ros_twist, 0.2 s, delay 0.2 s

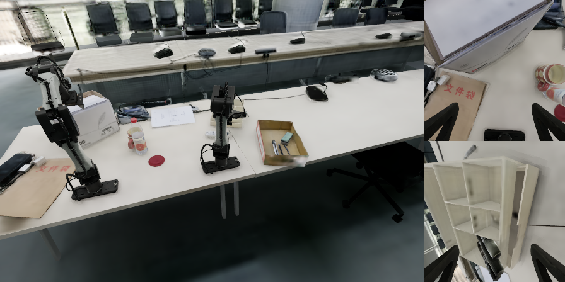R 338 -460 87, 65 -28 -70, -64 28 -71, 94. L 276 361 310, 45 2 -89, 3 -100 -1, 94. Camera -793 -48 849, 75 -20 -63, -26 -96 0

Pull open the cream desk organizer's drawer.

right_twist: {linear: {x: 0.015, y: -0.008, z: -0.012}, angular: {x: -0.01, y: 0.00, z: -0.03}}
right_gripper: {position: 0.094}
left_twist: {linear: {x: 0.000, y: 0.000, z: 0.000}, angular: {x: 0.00, y: 0.00, z: 0.00}}
left_gripper: {position: 0.094}
